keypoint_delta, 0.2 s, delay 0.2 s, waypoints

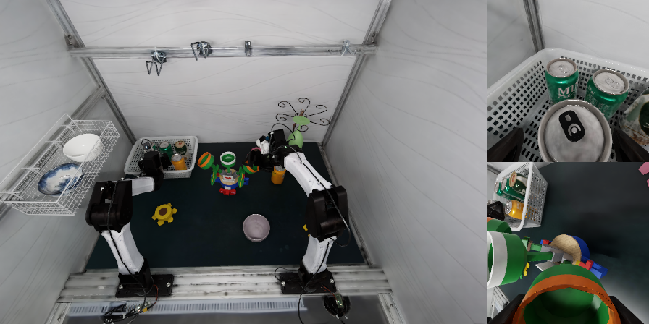R 35 679 563, -64 69 34, 77 62 18, 75. L -450 749 663, -42 34 84, 90 1 45, 87. Camera 882, 0 76 65, 100 0 0

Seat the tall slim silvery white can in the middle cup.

R500500500531525506469475492 L497506506513502502502502506
